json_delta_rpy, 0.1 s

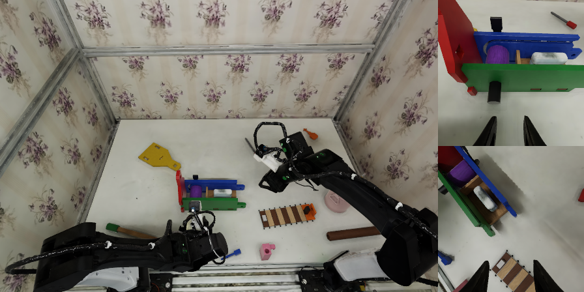R 283 -113 170, 29 46 -84, 75 -66 -10, 48. L 185 120 83, 85 -6 -53, -3 -100 5, 30. Camera -149 59 875, 64 -2 -77, -2 -100 0

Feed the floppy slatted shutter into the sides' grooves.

{"right": {"position": {"x": -4.5, "y": -13.6, "z": -1.4}, "rotation": {"roll": -0.8, "pitch": 0.6, "yaw": -2.5}, "grip": 0.52}, "left": {"position": {"x": -3.0, "y": -10.3, "z": 3.8}, "rotation": {"roll": 0.0, "pitch": 1.2, "yaw": -0.2}, "grip": 0.31}}
